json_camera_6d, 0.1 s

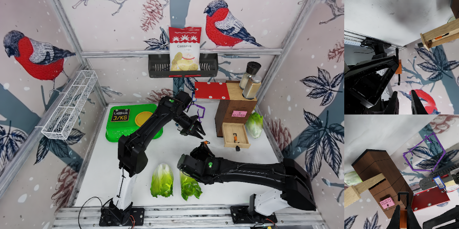R 153 148 773, 22 -51 83, -76 -62 -18, 10. L 139 99 746, 76 62 22, 53 -77 35, 18. Camera 884, -1 -66 -75
{"right": {"position": [0.153, 0.148, 0.773], "rotation": [-0.610, 0.596, 0.522, -0.763, -0.620, -0.183], "gripper": 0.010}, "left": {"position": [0.139, 0.099, 0.746], "rotation": [-0.391, 0.151, 0.908, 0.525, -0.774, 0.355], "gripper": 0.018}}

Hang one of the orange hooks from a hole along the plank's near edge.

{"right": {"position": [0.153, 0.148, 0.773], "rotation": [-0.608, 0.598, 0.523, -0.764, -0.619, -0.181], "gripper": 0.000}, "left": {"position": [0.137, 0.103, 0.735], "rotation": [-0.376, 0.199, 0.905, 0.530, -0.755, 0.386], "gripper": 0.017}}
